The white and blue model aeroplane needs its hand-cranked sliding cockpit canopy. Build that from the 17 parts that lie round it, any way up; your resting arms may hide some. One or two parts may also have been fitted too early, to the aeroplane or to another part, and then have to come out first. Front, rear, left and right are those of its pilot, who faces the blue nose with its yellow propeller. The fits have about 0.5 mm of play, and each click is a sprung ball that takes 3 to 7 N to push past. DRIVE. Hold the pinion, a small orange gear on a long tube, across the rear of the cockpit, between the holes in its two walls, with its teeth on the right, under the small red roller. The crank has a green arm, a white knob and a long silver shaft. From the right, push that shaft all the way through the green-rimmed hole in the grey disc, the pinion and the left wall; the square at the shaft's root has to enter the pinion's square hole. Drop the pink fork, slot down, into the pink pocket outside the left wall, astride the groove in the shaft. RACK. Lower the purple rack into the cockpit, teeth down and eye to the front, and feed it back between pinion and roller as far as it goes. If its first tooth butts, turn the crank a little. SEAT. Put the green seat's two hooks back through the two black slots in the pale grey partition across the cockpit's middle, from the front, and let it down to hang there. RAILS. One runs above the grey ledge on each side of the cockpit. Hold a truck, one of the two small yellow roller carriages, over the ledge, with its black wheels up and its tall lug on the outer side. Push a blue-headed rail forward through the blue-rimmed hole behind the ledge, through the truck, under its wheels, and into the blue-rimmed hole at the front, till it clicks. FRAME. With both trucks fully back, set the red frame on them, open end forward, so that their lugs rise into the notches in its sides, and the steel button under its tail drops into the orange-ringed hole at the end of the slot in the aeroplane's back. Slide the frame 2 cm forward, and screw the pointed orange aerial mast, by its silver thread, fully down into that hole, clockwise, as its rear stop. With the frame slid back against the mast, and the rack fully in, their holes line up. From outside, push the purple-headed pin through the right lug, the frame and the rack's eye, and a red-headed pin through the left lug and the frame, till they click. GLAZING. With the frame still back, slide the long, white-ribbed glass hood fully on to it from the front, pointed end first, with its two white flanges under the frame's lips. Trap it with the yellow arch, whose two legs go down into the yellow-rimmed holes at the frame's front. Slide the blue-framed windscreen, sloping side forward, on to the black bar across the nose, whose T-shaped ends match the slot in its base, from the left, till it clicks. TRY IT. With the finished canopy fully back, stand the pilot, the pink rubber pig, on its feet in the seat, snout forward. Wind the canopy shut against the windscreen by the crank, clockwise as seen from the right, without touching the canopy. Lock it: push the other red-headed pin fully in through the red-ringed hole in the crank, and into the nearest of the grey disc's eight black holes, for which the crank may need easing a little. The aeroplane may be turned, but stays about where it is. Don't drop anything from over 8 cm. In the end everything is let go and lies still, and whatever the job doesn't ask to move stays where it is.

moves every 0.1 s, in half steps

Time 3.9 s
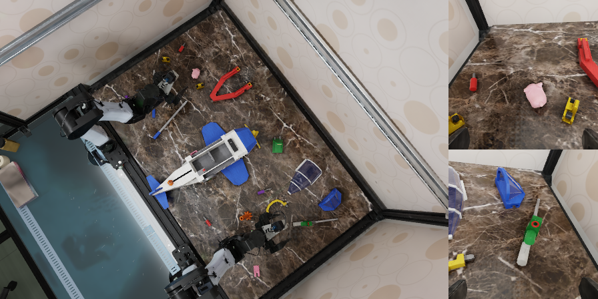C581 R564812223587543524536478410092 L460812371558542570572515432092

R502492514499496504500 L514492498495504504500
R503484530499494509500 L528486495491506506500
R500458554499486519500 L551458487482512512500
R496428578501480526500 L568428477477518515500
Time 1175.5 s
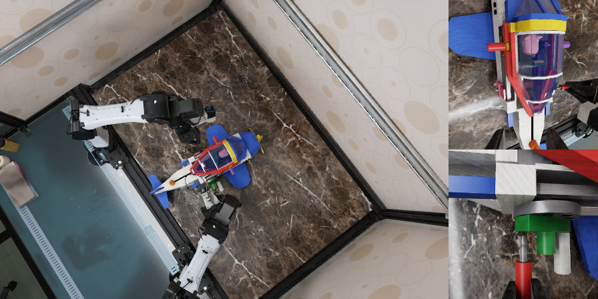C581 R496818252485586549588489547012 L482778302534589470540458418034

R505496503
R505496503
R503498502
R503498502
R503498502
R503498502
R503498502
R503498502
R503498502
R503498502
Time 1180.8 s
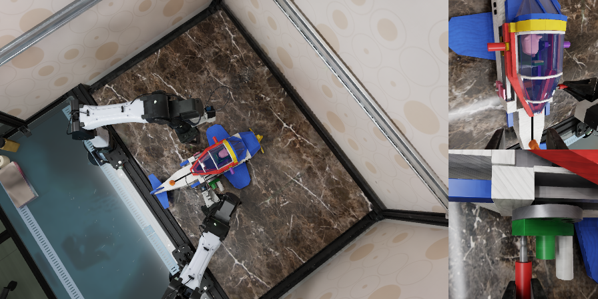C581 R495819253484587547588491547012 L482778302534589470540458418034

R499496512
R499496512
R500500500500500500490
hold
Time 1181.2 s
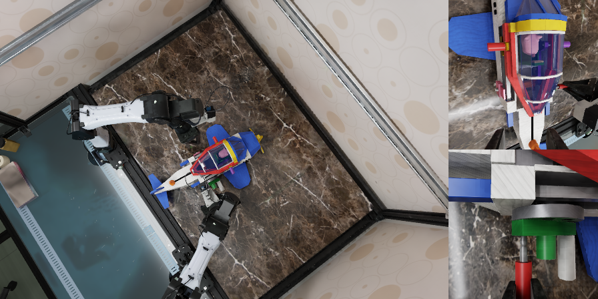C581 R495819253485587546588491547012 L482778302534589470540458418034

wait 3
R500496500
R500496500
R500494500
R500494500
R500492503
R500492503
R500490503
R500490503
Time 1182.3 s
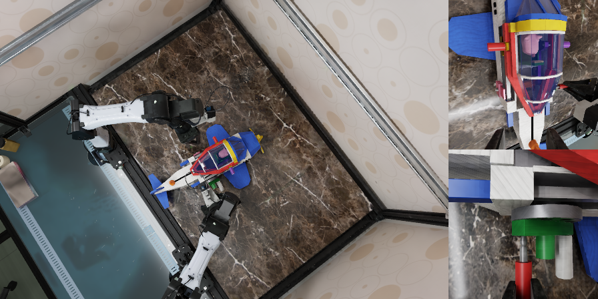C581 R496819253485587546588491547012 L482778302534589470540458418034

R500490503
R499492502
R499492502
R499492502
R499494502
R499492502
R499492502
R499492502
R499494502
R499494502
R499494502
R499494502
R499494502
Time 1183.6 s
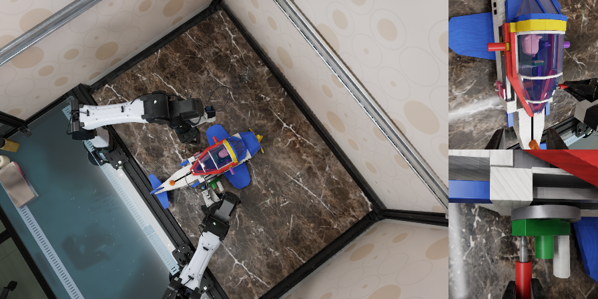C581 R496818253485587546588491547012 L482778302534589470540458418034

R499494502
R499494502
R499496502
R499496502
R499496502
R499496502
R499496502
R499496502
R499496502
R499496502
R499496502
R499496502
R499496502
R500496503
R500496503
R500494503
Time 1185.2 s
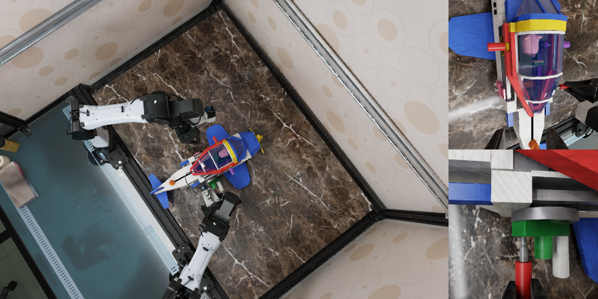C581 R496817254484587547588491547012 L482778302534589470540458418034

R500494503
hold
R501498498
R500496500
R502496501
R502496501
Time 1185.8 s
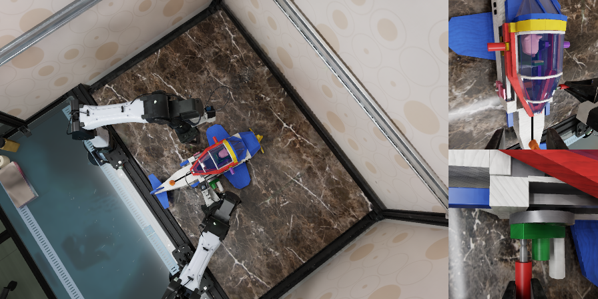C581 R496817254484587547588491547012 L482778302534589470540458418034

R500500500
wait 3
R499504502
R498506503
R498506503
R497508505
R495508507
R495510507497498500490
R494510508
R493510510
R493510510
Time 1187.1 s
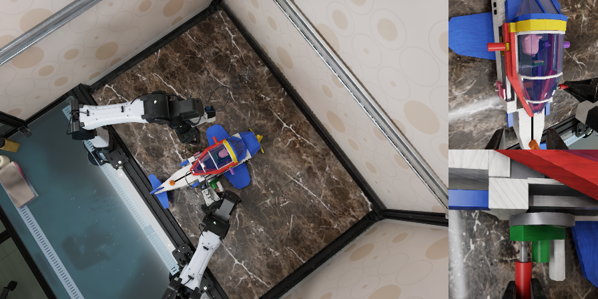C581 R495817254484587547588491547012 L482778302534589470540458418034

R494510508
R494510508
R495510507496500502490
R495510504
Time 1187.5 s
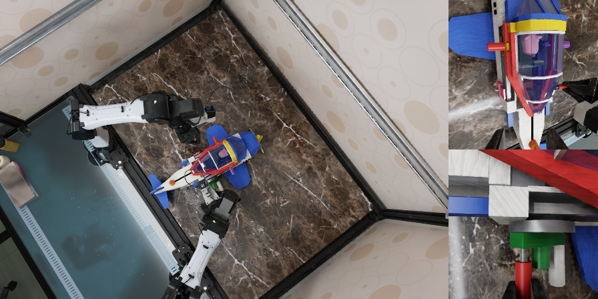C581 R495817256483587547587491548012 L482778302534589470540458418034

R496510502
R497510500
R497510500
R497510500
R497510500
R498510499
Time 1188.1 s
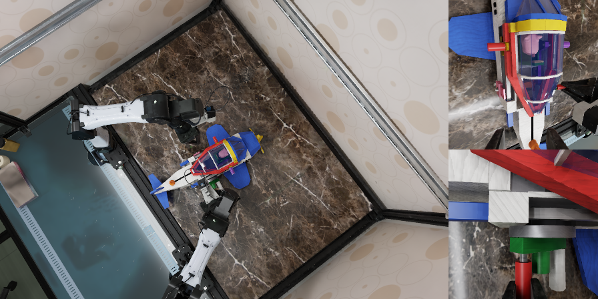C581 R495817256483587547587492548012 L482778302534589470540458418034

R501510496
R502508494
R502508494
R502508494
R502508494
R502508494
R502508494
R502508494
R502508494
R501506491
R501506491
R501506491
R501506491
R501506491
R501506491
R501506491
R501506491
R501506491
R500504497498500499490
R498500503500500500490
